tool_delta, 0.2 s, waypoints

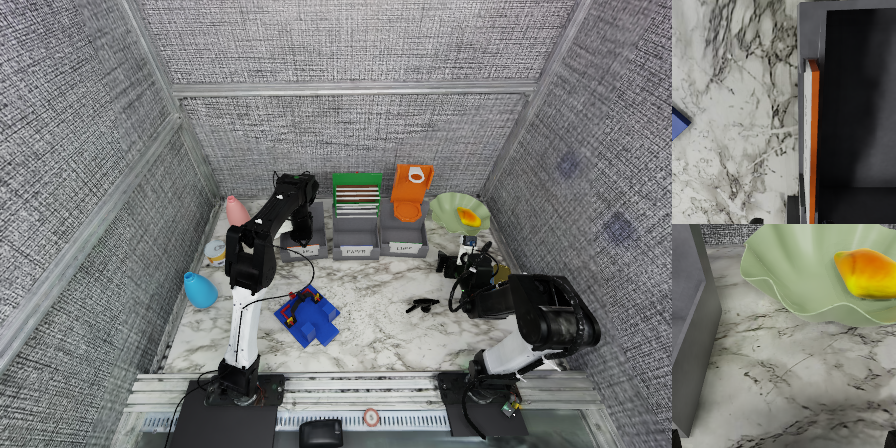R 386 772 534, 9 37 92, 100 0 -10, 93. L -117 734 569, 0 100 -1, -6 1 100, 26. Camera 856, -1 75 66, 100 2 0

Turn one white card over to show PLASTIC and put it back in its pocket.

R500500500 L507511508500500496499
